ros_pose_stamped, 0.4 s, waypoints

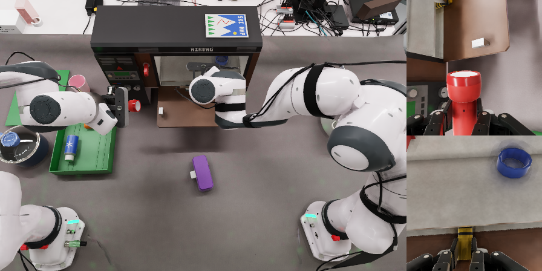R 534 -36 171, 58 -2 -82, -4 -100 0, 22. L 398 250 258, 50 -27 -83, -85 2 -52, 35. Camera -57 0 1049, 39 -4 -92, -3 -100 3
right_pose: {position: {x: 0.5341, y: -0.0364, z: 0.1711}, orientation: {x: 0.953, y: -0.018, z: 0.304, w: 0.005}}
right_gripper: {position: 0.0216}
left_pose: {position: {x: 0.3985, y: 0.2503, z: 0.2582}, orientation: {x: -0.642, y: 0.708, z: -0.278, w: 0.099}}
left_gripper: {position: 0.0353}

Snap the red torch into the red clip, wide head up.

right_pose: {position: {x: 0.5333, y: -0.0869, z: 0.1737}, orientation: {x: 0.956, y: -0.024, z: 0.292, w: 0.008}}
right_gripper: {position: 0.0032}
left_pose: {position: {x: 0.4035, y: 0.2296, z: 0.2576}, orientation: {x: -0.738, y: 0.579, z: -0.336, w: 0.084}}
left_gripper: {position: 0.0169}
